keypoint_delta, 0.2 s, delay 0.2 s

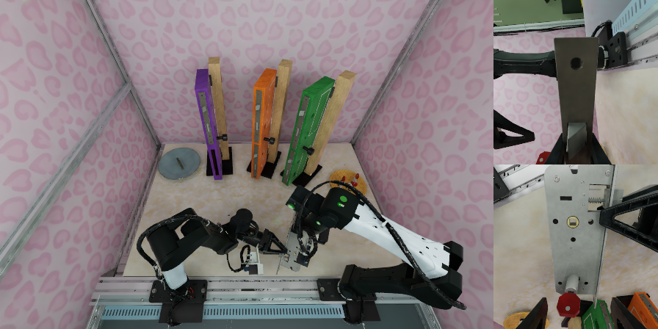R 188 675 253, -7 99 13, -93 -11 35, 57. L 127 752 216, 92 12 -38, -9 99 10, 20. Camera 883, 0 78 63, 100 0 0

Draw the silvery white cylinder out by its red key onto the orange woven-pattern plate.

R514489523496499500506500500 L500499500503478499499517502
